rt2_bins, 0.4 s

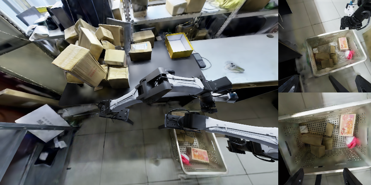R -62 -643 -216, 5 -16 -99, -100 0 -5, 64. L 127 -393 38, -14 -65 -74, -99 12 8, 94. Camera -86 -6 551, 44 13 -89, 15 -99 -7

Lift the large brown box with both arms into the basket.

0 128 128 128 128 128 128 81 128 128 128 128 127 129 0
